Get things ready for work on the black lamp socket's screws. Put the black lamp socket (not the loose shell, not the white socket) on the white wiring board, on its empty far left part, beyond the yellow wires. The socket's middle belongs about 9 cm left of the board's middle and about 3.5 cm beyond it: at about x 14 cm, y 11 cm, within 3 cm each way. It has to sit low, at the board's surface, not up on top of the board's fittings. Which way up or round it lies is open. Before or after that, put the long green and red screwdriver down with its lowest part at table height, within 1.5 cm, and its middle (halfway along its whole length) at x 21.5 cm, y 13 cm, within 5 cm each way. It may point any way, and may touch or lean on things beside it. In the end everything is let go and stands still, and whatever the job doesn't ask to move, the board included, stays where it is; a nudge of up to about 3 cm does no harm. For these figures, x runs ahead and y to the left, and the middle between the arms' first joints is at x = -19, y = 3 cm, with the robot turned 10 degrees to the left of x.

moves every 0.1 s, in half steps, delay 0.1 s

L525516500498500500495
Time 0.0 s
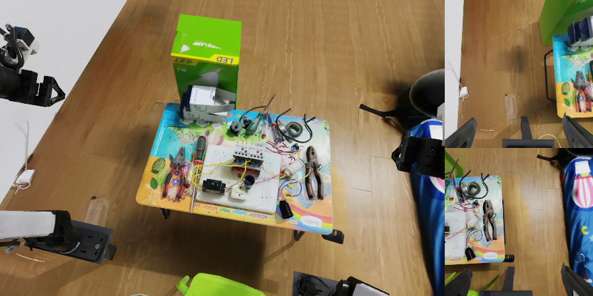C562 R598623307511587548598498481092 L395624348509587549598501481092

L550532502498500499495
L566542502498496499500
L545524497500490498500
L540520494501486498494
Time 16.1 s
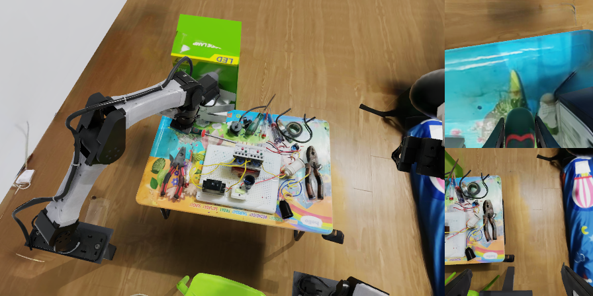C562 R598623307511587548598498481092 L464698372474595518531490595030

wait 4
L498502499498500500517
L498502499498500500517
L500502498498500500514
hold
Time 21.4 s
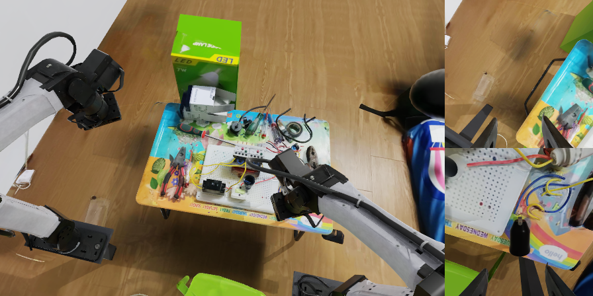C562 R544683298504599515596493525057 L419655350483592534592502540046

hold
hold
hold
R504526501500492500500
R509544504500486500500
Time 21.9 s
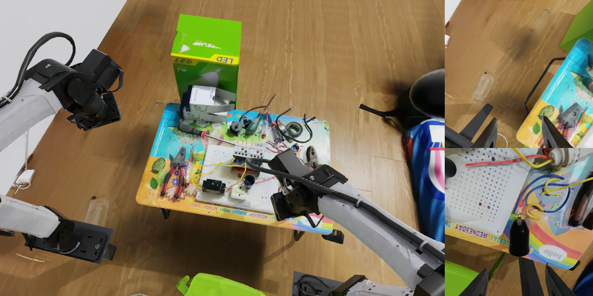C562 R544683299504599515597492525057 L419655350483593534592502539046

R516552498497480497500
R516544498495480497500
R513534501498484499500
R509528502498490500500
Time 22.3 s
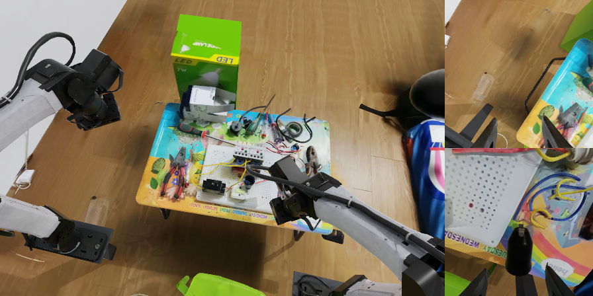C562 R545692299504599516594491532057 L419655350483593534592502539046

R506522501498492500500
R504518501
R502516501
R503516503
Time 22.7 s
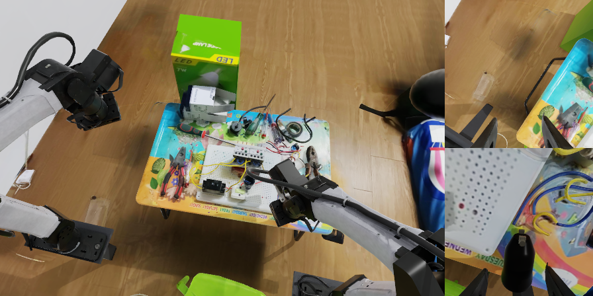C562 R545696299504599516593491534057 L419655350483593534592502539046

R504518501
R504514501
R504508501
R505502503
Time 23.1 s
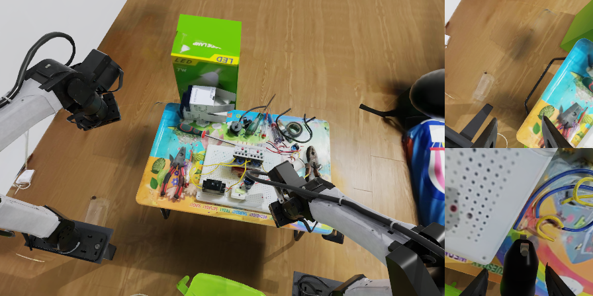C562 R545698299504599516593491535057 L419655350483593534592502539046

R505500503
R502500501
R502500501
hold
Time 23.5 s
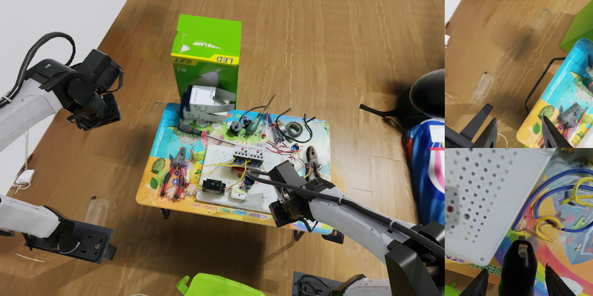C562 R546698299504599516593491535057 L419655350483593534592502539046

hold
hold
hold
hold
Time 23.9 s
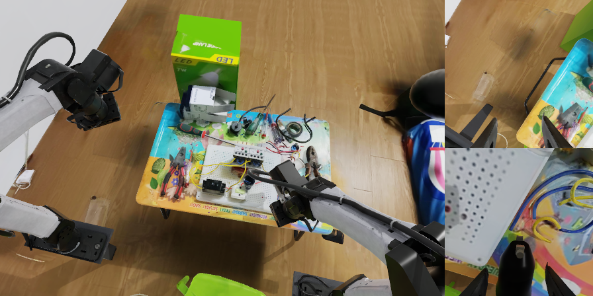C562 R546698299504599516593491536057 L419655350483593534592502539046

R498500500499500502460
R500500500499500502460
R500498500500500500464
R500498500500500500466
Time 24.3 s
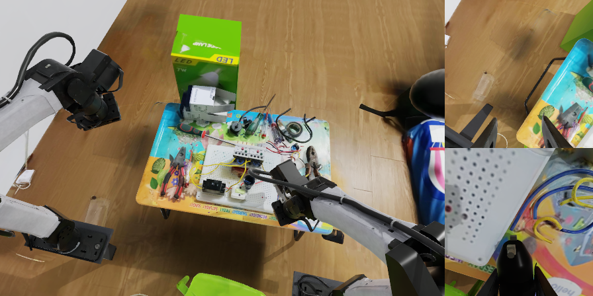C562 R546698299503599515593492536034 L419655350483593534592502539046

R500498500500500500466
R500498500500500500466
R498456500
R497414503500498500490
R480374526507486504490
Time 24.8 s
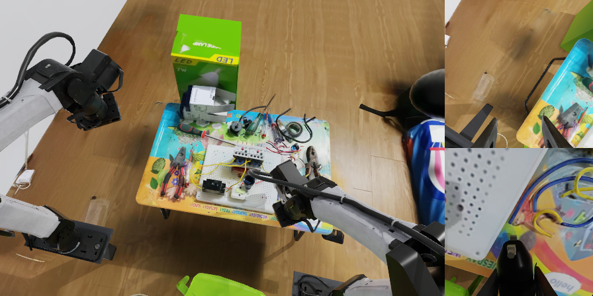C562 R547697296505599510593491536034 L419655350483593534592502539046

R458352554517474510490
R453350553515462509490
R454356546510456508490
R463402534510466506490
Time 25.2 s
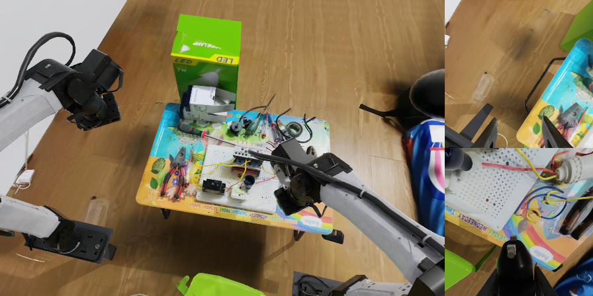C562 R544676301503599512589492546034 L419655350483593534592502539046

R473450523507476504490
R485484506502486501490
R486488503500492502490
R487486505503494503490
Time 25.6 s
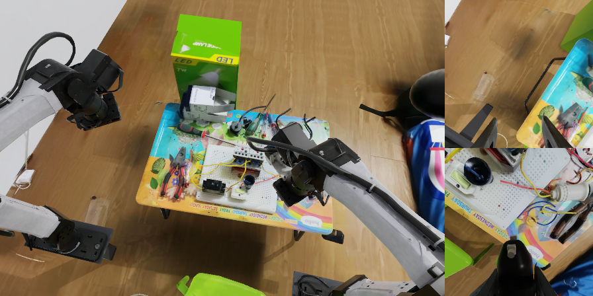C562 R542668304500599514583492555034 L419655350483593534592502539046

R487486505
R489488505
R493492504
R498496500
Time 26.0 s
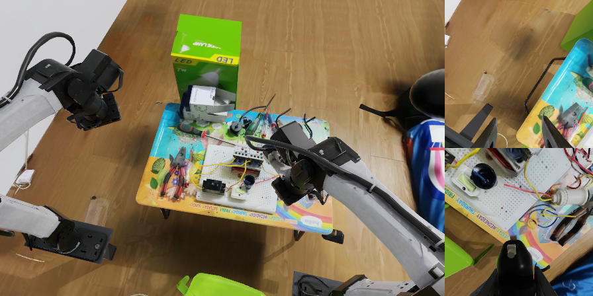C562 R540667305498599515582493557034 L419655350483593534592502539046

hold
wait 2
R476496520504490499490
R454494538506480499490
R439494552508472498490
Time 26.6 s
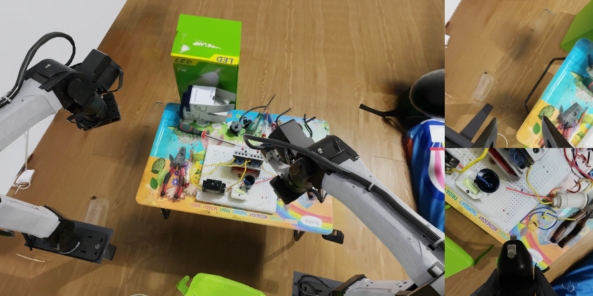C562 R538666306498599516581493559034 L419655350483593534592502539046

R438496556510468498490
R436494559512466499490
R438494558512466499490
R438494558512466499490
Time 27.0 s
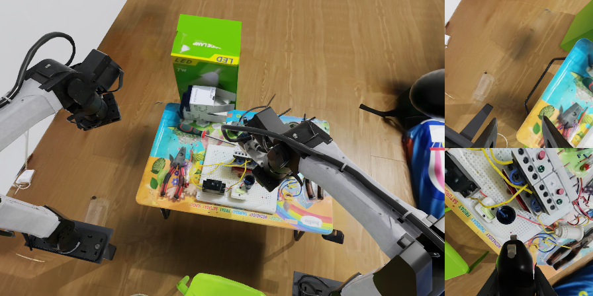C562 R525665316494598519568490573034 L419655350483593534592502540046

R437494561512466497490
R436494559512466497490
R438496558512464497490
R440496556512464497490
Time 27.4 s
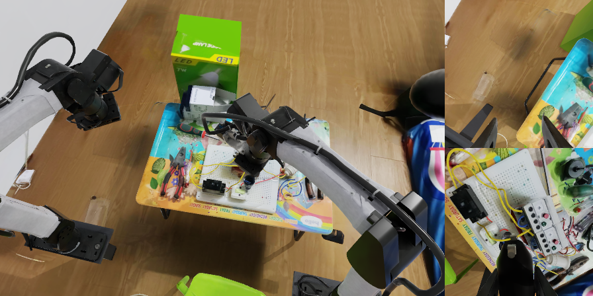C562 R515664325490597522556487582034 L419655350483593534592502540046

R441496554512464497490
R439498552510464498490
R439498552509464496490
R437500553507464496490
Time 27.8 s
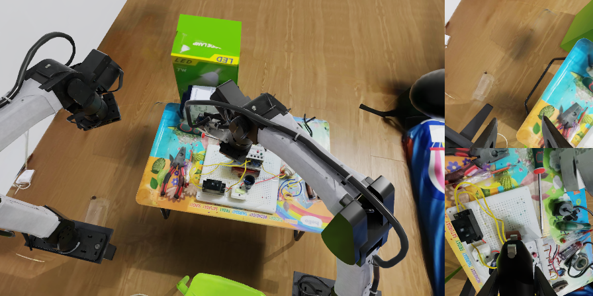C562 R505662334486595526540481590034 L419655350483593534592502540046

R442522547503466495490
R445544546501468494490
R457552535498472492490
R476570520492482492490
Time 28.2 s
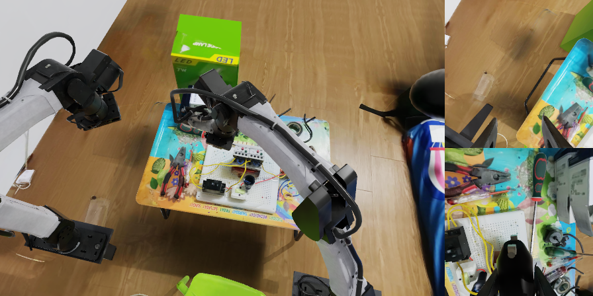C562 R495665343484595526524478594034 L419655350483593534592502540046

R494578510489490490490
R501576504487494491490
R505578505488498493490
R505576505490500492490
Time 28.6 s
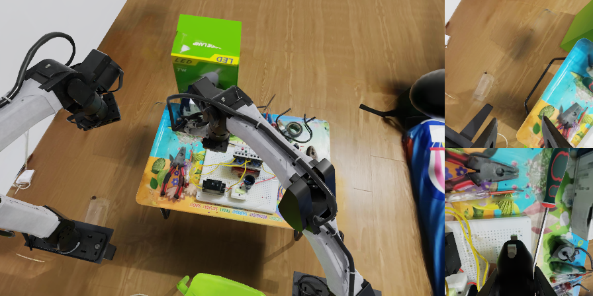C562 R493677344487597520517483597034 L419655350483593534592502540046

R507570504490500492490
R513570501488500493490
R513558501490502494490
R511548502493502496490
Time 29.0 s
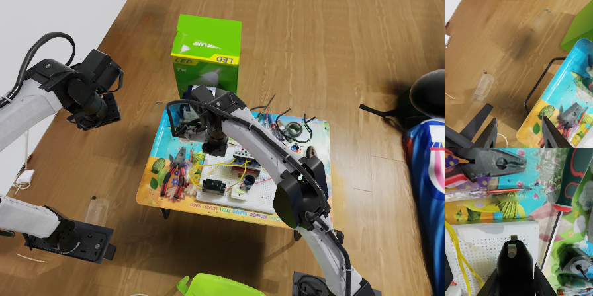C562 R493685345490598516516486598034 L419655350483593534592502540046

R510544500495502497490
R512550499493502496490
R515550494492502494490
R514544497493502496490
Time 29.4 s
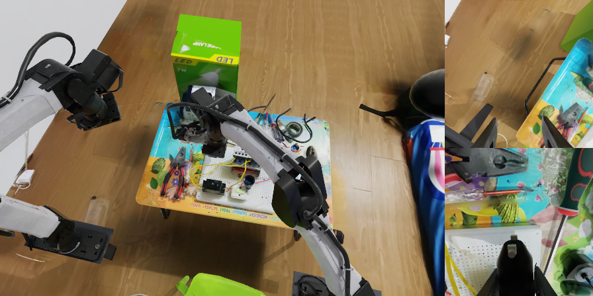C562 R492688345490598516516486598034 L419655350483593534592502540046

R514546497493502496490
R516548496493502496490
R516544496493502496490
R515538494493502496490
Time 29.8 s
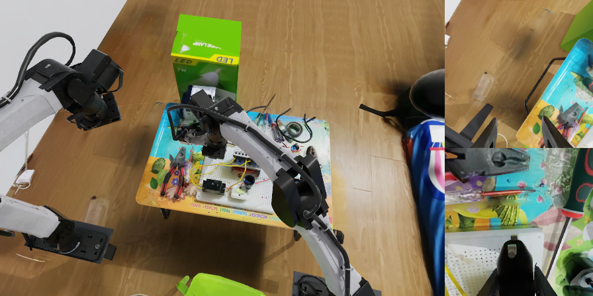C562 R492691345490598515515486598034 L419655350483593534592502540046

R514532497495502495490
R514530497495502497490
R514530497495502497490
R516528496493502496490
